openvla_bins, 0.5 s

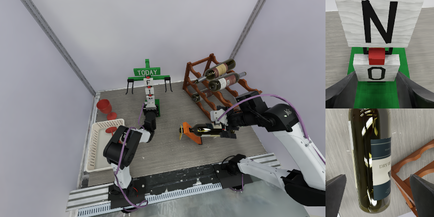R 281 81 613, -51 25 82, 2 -95 30, 87. L -79 -15 867, -6 -78 62, 100 -6 3, 50. Camera 824, -1 -54 -84

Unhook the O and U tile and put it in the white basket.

128 128 128 128 128 128 254 128 129 127 128 126 127 122
